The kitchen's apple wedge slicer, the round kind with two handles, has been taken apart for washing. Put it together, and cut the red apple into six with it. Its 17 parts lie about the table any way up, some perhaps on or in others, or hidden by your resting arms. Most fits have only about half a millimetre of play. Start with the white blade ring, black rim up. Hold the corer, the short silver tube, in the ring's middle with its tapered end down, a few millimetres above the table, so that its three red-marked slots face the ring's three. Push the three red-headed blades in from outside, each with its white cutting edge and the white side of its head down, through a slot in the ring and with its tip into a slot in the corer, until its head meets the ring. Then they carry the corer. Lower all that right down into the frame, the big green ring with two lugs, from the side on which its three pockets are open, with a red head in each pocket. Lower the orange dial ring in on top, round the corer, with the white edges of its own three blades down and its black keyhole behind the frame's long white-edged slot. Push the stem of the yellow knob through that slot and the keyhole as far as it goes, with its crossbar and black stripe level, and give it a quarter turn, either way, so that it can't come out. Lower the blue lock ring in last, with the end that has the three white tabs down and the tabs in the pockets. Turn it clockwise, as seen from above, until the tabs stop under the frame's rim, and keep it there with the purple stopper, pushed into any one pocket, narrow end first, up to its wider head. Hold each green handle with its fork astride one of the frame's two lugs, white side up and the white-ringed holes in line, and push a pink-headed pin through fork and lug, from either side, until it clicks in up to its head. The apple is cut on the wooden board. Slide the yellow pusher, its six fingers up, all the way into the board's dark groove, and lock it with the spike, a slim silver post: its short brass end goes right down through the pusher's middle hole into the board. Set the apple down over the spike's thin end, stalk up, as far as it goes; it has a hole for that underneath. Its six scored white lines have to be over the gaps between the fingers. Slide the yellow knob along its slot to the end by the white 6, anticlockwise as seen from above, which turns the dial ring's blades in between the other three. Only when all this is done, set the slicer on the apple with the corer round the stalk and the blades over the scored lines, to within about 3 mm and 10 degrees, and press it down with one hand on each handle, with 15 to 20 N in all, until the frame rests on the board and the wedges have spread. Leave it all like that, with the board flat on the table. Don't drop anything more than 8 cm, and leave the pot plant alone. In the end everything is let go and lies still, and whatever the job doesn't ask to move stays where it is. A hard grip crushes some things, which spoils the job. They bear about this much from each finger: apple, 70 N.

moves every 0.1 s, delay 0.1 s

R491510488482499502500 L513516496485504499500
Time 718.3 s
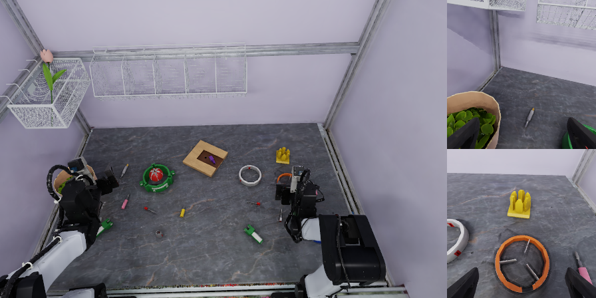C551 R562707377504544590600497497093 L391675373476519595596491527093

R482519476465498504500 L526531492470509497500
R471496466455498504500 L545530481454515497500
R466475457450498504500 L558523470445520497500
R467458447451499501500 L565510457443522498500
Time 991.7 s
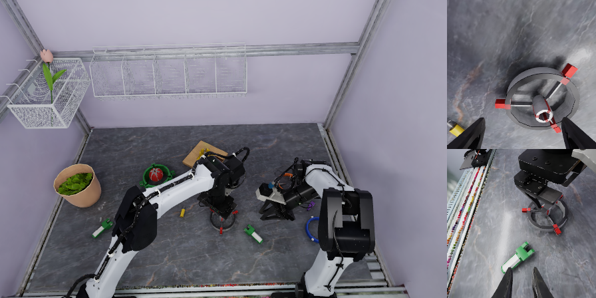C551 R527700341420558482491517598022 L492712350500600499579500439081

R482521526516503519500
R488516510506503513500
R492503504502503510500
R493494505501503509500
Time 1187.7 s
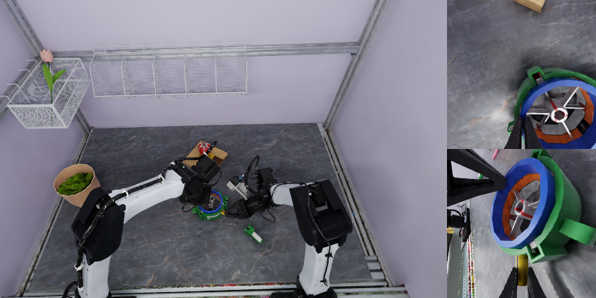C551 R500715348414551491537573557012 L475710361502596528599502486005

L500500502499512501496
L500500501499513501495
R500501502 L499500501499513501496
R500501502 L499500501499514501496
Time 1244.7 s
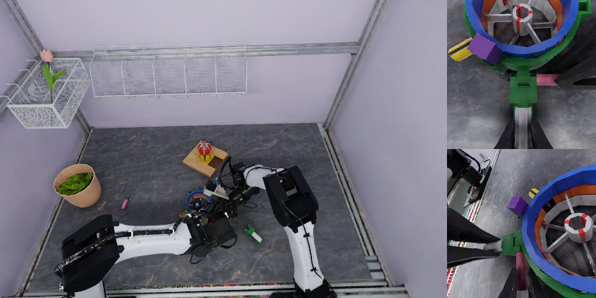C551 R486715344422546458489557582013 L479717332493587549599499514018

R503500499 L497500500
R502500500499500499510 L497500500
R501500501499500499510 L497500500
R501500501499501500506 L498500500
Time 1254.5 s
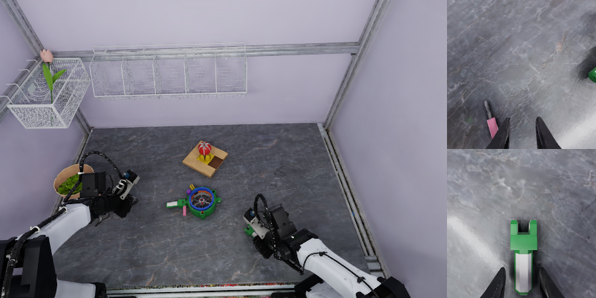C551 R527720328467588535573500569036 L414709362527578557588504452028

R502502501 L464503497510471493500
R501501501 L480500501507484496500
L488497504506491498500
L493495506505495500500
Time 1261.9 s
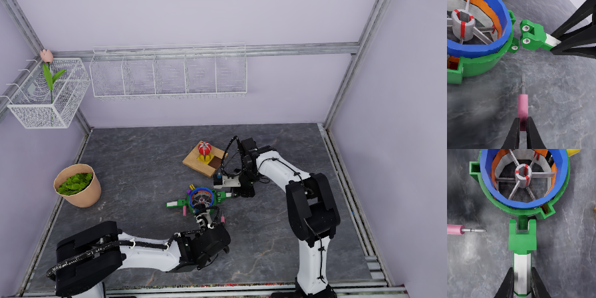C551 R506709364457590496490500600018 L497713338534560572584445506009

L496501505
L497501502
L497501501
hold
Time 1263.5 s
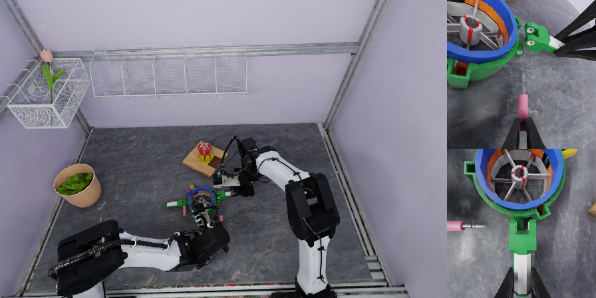C551 R505709366457590497490498599018 L496714339532560573584446508009

R503507496
R503507496
R503506497
R502505497
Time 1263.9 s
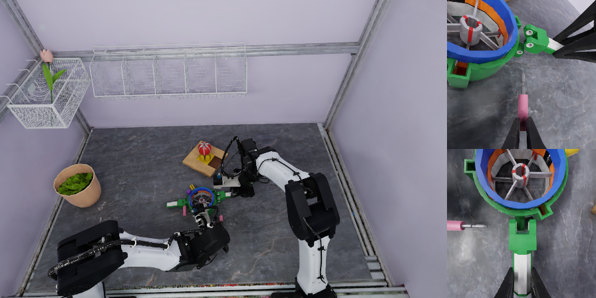C551 R506710365457590497489499599018 L496714339532560573584446508009

R501502499
hold
hold
hold
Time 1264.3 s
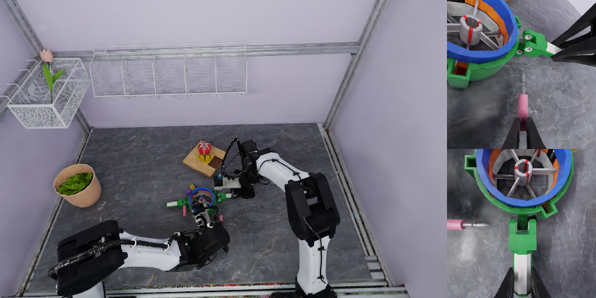C551 R506711365457590496490499599018 L496714339532560573584446508009

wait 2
R501503500
R501506500
R501508500
R500509501
R499507501
R499505501
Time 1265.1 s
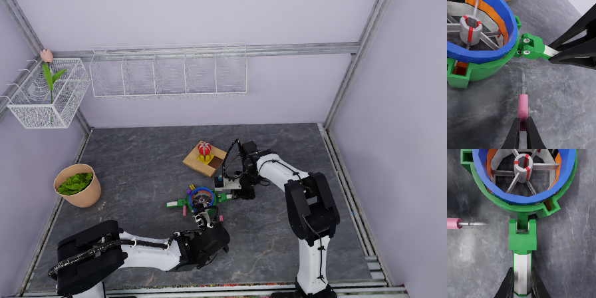C551 R506713365457590496490499600018 L496714339532560573584446508009

R499502501
hold
hold
R499503501 L501501504501500499492
R498504502 L502502507503499499492
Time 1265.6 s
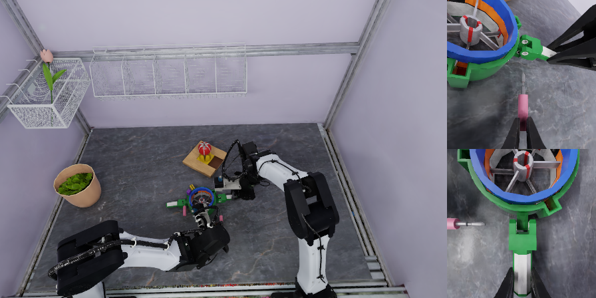C551 R506714365457590496490499600018 L496714339532560573584446508009

R498506501 L502505509503499499492
R497506501 L501509509503499501492
R498507501 L498512509502499503492
R498507500 L497511508501499504492
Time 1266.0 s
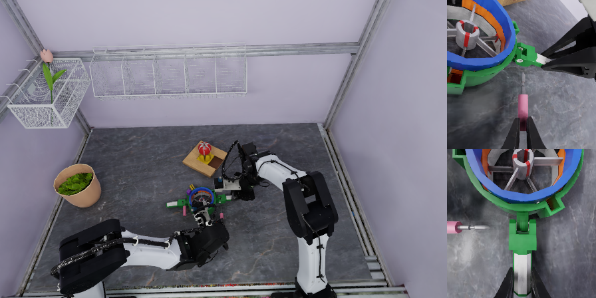C551 R506716365456590496490500599018 L496713342533558575582443508009

R498505500 L498508506501500503492
R498503500 L499506504501500503492
L501506502501501503492
L501507501500501503492
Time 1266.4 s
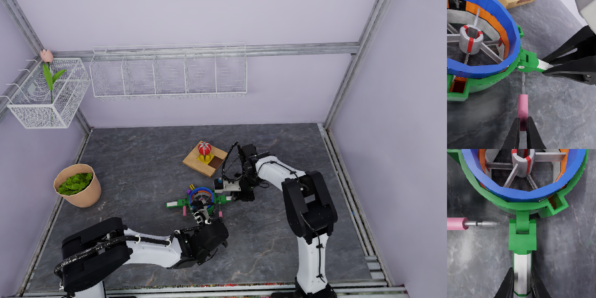C551 R506717365456590496490499599018 L495714343532557575582443509009

L501507501500501503492
L501507501500501503492
L501505501
L502501501
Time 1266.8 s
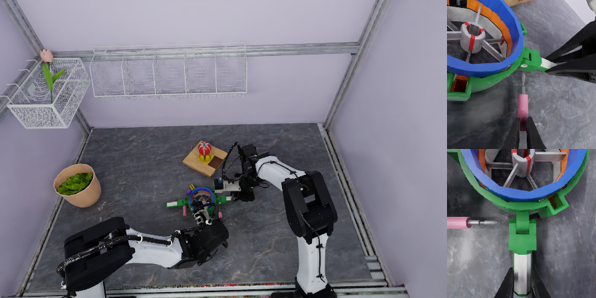C551 R506717365456590496490499599018 L495715343531558575583445509009

L502498501
L502497501
L502498501
L502498501
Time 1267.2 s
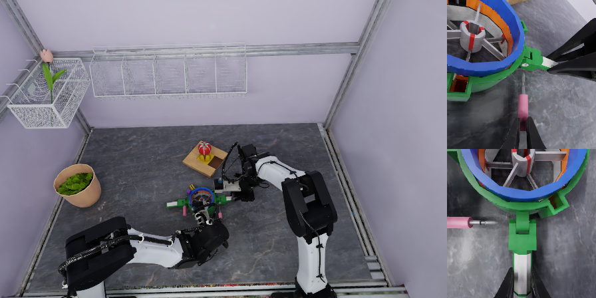C551 R506717365456590496490500599018 L495716343531559575584446508009

L501499501
L501499500
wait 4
R500499500 L499501501
L500501502
L500501503
L500501504
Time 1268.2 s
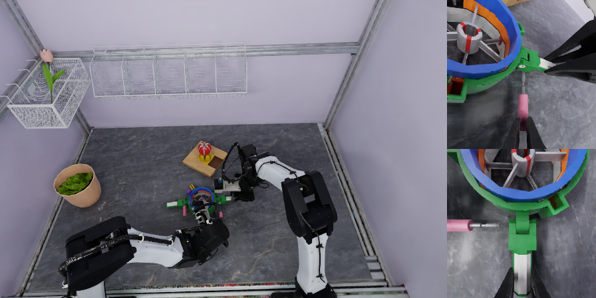C551 R506717365456590496490500600018 L496716344531558575583445508009

R500498501 L499500504
R499498501 L499500504
R500498501 L500500502
R500498501
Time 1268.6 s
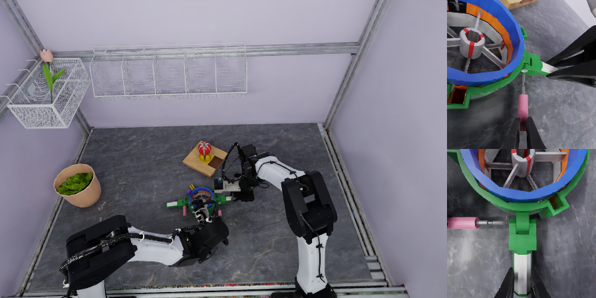C551 R506717365456590496490500600018 L495716346530558576583446509009

R500498501 L502500499
R500498501 L502500499
R500498501 L502501499
hold
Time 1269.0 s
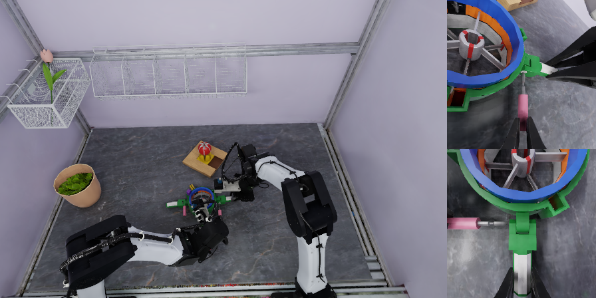C551 R506717365456590496490500600018 L495716346530558576583446508009

hold
hold
hold
hold
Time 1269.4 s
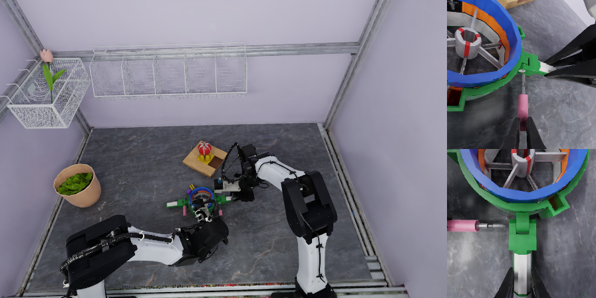C551 R506717365457590496490500600018 L495716346531558575583445508009

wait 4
L499500502
R500498500 L499500504
L499500506
L500500506
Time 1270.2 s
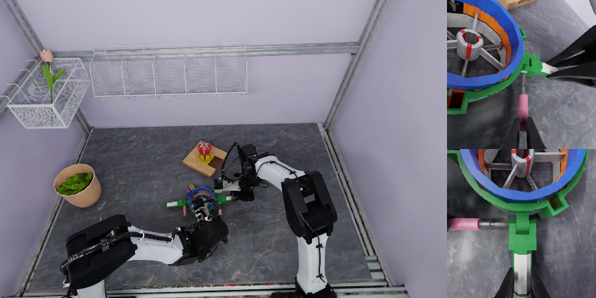C551 R506717365457590496490499600018 L495716346531558575583445508009

L501499507
L500499508
L499498509
L498499508
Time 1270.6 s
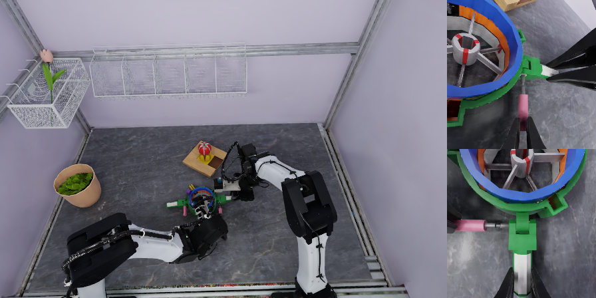C551 R506717365457590496490499600018 L495716348532558575583445508009

L499500506
L499500504
L499500503
L499500502
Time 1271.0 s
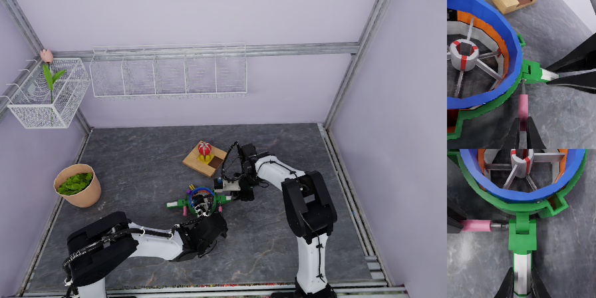C551 R506717365457590497490499600018 L495716349532558575583445508009

L499500502
L499500502
L499500502
L499500502
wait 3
L499500504
L498500506
L498500508
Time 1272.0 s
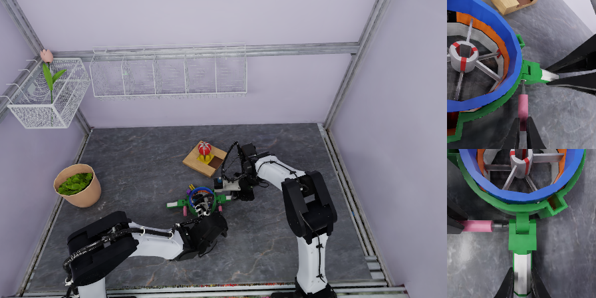C551 R506717365457590497490499600018 L495716350531558575583445508009

L498501507
L498501506
L498501506
L498501506
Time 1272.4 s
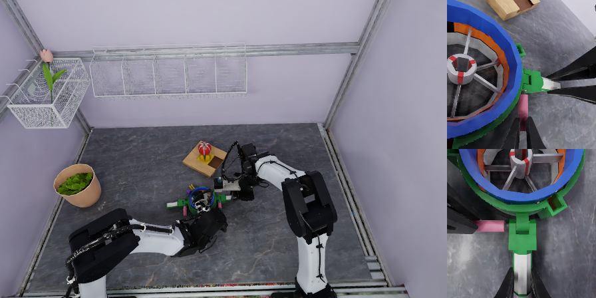C551 R506717365457590497490499600018 L495716353531558575583445508009

L498501507
L499501504
L499501503
R500500498 L499501502
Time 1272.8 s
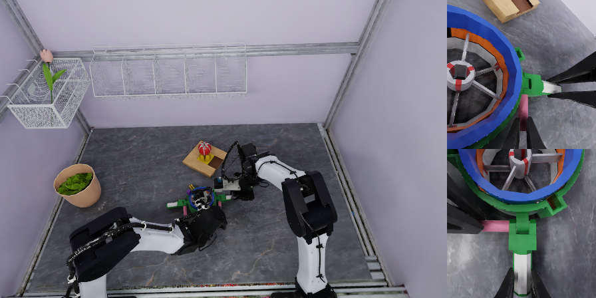C551 R506717366457590497491499600018 L495716354531558575583445508009

R500500498 L499501502
R500500498 L499501502
R500500498 L499501502
R500500498 L499500502
R500500498 L499500502
R500500498 L499500502
R500500498 L499501502
R500500498 L499500502
R500500498 L499500502
R500500498 L499500502
R500500498 L499500502
L499500501
R500500499 L500500500
R501500499 L500500499
L501500499500500500492
L501500499500500500514
L500500499500500500510
L500500499500500500507
R500500505
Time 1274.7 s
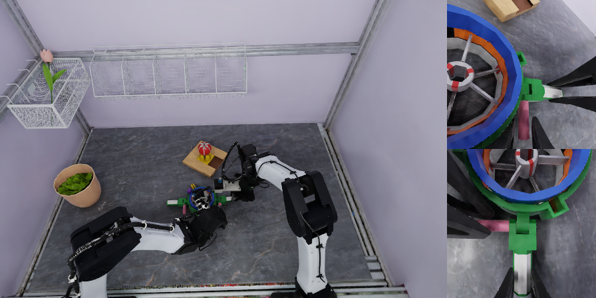C551 R506717364457590495490501600018 L495716355531559575583445508019

R500500505 L500499498
R500500505 L500499498
R500500505
R500500505
R500500505
R500500505
R499500505
R499500504
R499500504
R500501504
R500501504
R499501504
R499501503
R499501503
R500501503
R500501503
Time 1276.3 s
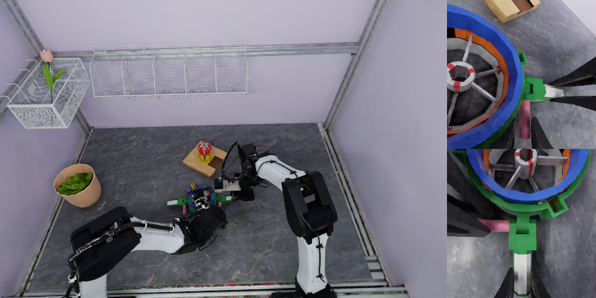C551 R506716365457590496490500599018 L494716355531558575584446508019

hold
hold
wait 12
L499496493500499501500
L497493485499498502500
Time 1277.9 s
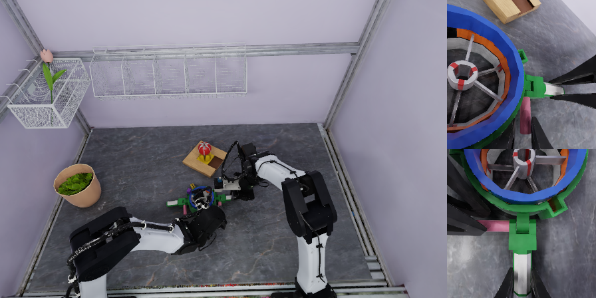C551 R506716366457590496490499599018 L494716355530559575584446508019

L485490479496495509500
L473489476493492516500
L455484485488487526500
L444478494486483532500
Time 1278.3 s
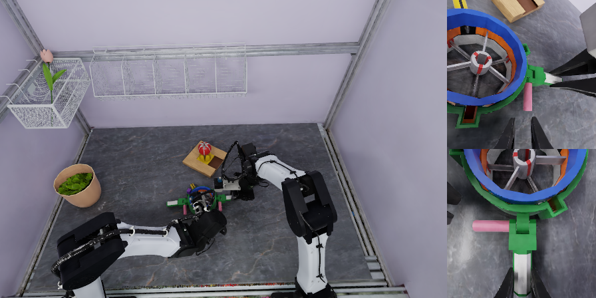C551 R506716366457590496490499599018 L491712349524564573587452513019

L444478504486482532504
L442484508487481531500
L444497511488482530500
L449508511488484529500
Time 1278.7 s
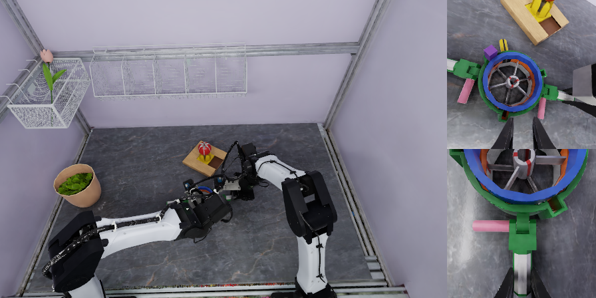C551 R506716366457590496490499599018 L481700352499574568591473531022

L459517512489486525500
L468517514491488521500
L479511510495492514500
L486507505497495510500
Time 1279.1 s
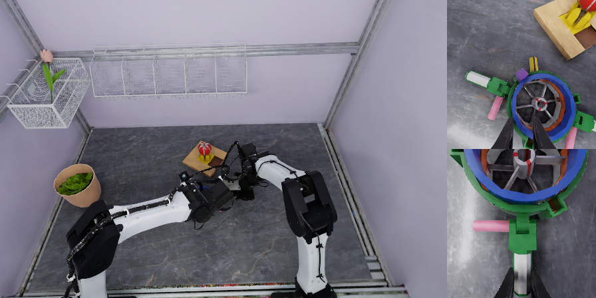C551 R506716366457590496490499599018 L472702356478578559589491544022

L489505500498498508500
L492504501499498507500
L494504502500499506500
L495504503500499506500
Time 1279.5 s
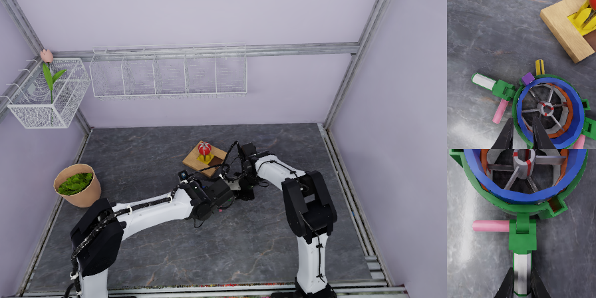C551 R506716366457590496490499599018 L470703357473578557588496547022

L495504502500499505500
L496504501500499503500
L497501501
hold
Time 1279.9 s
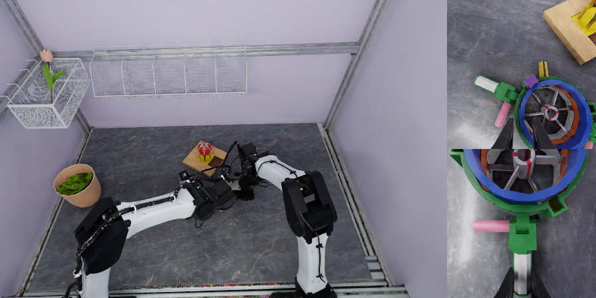C551 R506716366457590496490499599018 L469704357470577557588500548022

hold
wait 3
L501503500500502500500
L500506501500503500500
L500509502500504500500
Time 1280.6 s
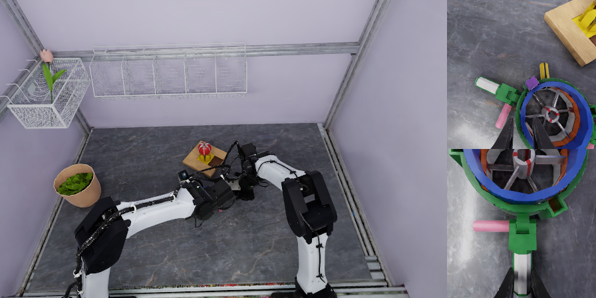C551 R506716366457590496490499599018 L469704358469576557588499548022

L499509502499505501500
L500509502499505500500
L501509501500505500500
L501508500500504500500
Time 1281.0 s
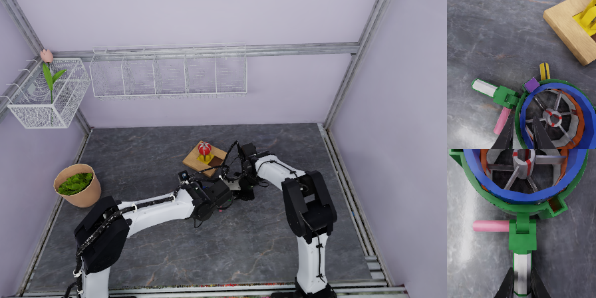C551 R506716366457590496490499599018 L468706359470576558589500546022

L501508499500504500500
L502507500500503499500
L501506499
L502504500
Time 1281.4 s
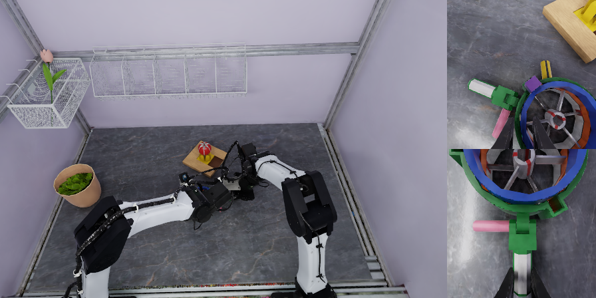C551 R506716366457590496490499599018 L468708358471576558590500545022

L501503499
L500503499
L500503498
L500503498
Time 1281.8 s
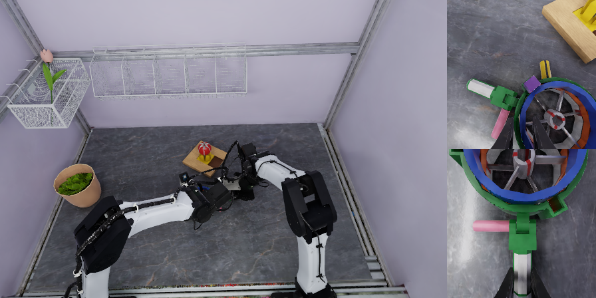C551 R506716366457590496490499599018 L468709359471576558590500544022

L500503498
hold
hold
hold
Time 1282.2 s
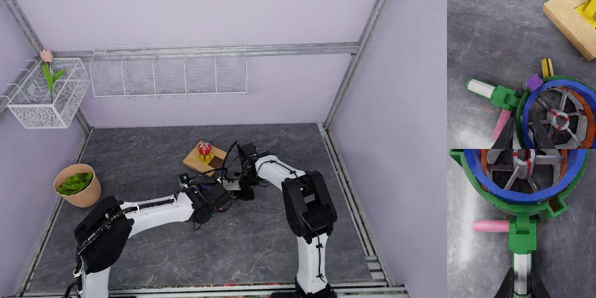C551 R506716366457590496490499599018 L468710358471576558590501543022

L501498500
L501499499
hold
hold
hold
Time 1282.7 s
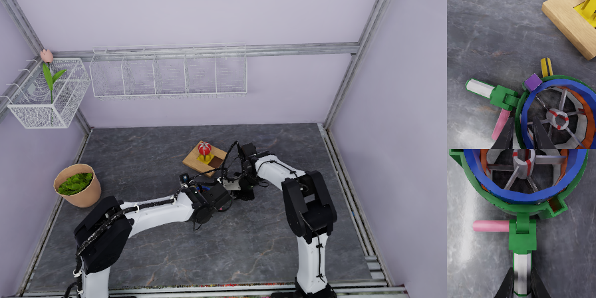C551 R506716366457590496490499599018 L468710358472576558590501543022

hold
hold
L500498500
L500498500
L500498500
L500498500
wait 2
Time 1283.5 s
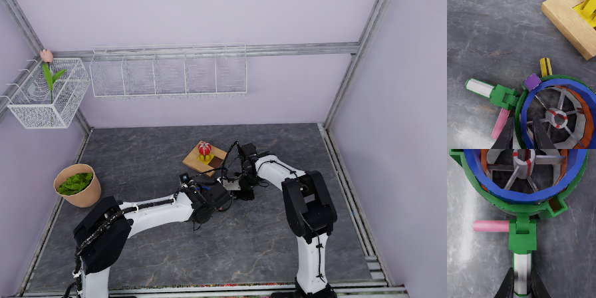C551 R506716366457590496490499599018 L468709358472576558590500543022

hold
hold
L500500500500500500478
L500500500500500500478
L500500500500500500493
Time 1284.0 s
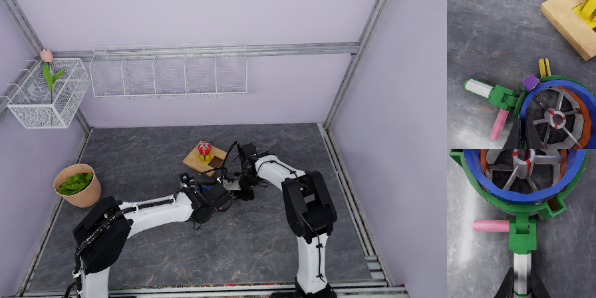C551 R506716365457590496490499599018 L468709359472576558590499543007

L500501499499501501495
L500501499499501501495
L500501499499501501495
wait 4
L502500502500504501495
L504500504500508500495
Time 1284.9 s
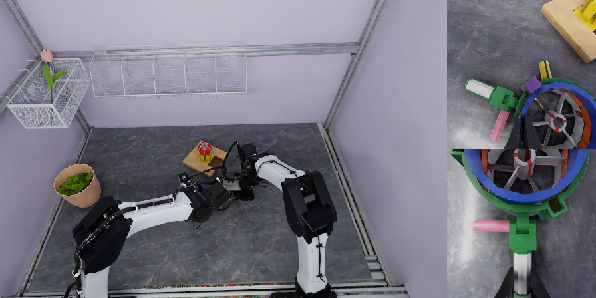C551 R506716365457590496490500599018 L468709359472576558590499543006

L503500504500510500495
L503500504500511500495
L503500504500511500495
L503499504500512501495
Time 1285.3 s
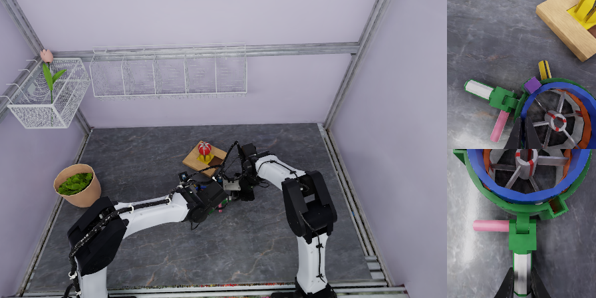C551 R506716365457590495491501600018 L468709360477576560592498538006

L501500502499511502495
L499500501499510503495
L499500501499509503495
L499500500499507503495
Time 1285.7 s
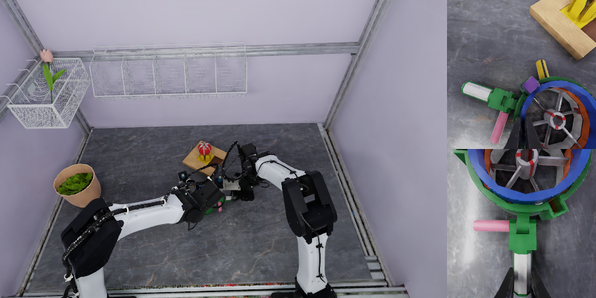C551 R506716365456590495492501600018 L468709361481576562594496533006

L499500500499506504495
L499500500499506504495
L499500500499505504495
R500500500501499500490 L499500500499504503495
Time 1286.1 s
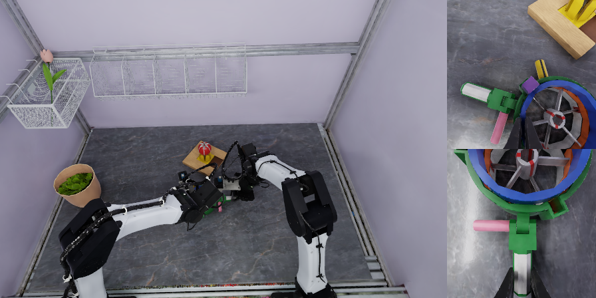C551 R506716365456590495492501600018 L468709361483576562595496531006

R499500499 L500500500499502502495
R499500499500499500516 L500500500500502502517
R500500499500499500516 L500500499500502502517
R500500498499500500514 L500500499500500500513
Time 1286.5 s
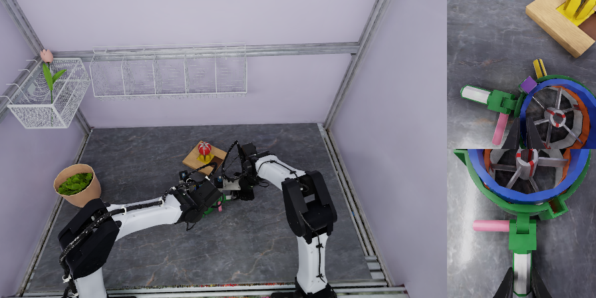C551 R506716366456590497489498599026 L467709360482577562596500528015

R501500496496504500500 L502499501501497497500
R501500496495506500500 L502499501501496496500
R501500496495506500500 L502499501501496496500
R498496506508507503500 L500490500501495497500
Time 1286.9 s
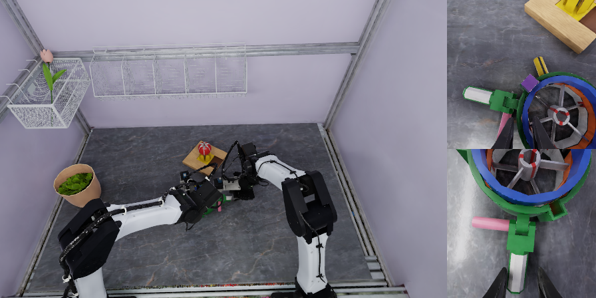C551 R506716366456590498487496599033 L467710360482577562597502526022

R496492516521507505500 L499482499500495498500
R496488515529506506500 L499474500495513503500
R494479519534505507500 L499470501490530507500
R493476521536504507500 L498473505490547510505
